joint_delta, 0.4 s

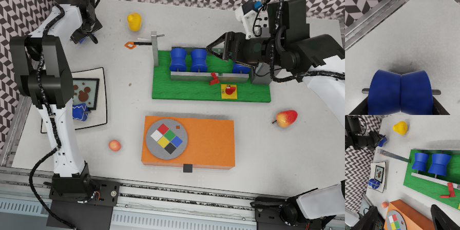R joints 24 96 86 -38 -30 26, 375 -42 243, 32 70 -64, 28 -72 -64, 71. L joints 6 134 108 -39 -23 -37, 538 422 51, 35 42 -84, 75 -67 -2, 64. Camera -11 50 799, 33 2 -94, 10 -99 1

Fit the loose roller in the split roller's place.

R500500500500500500501 L491254267626600633459
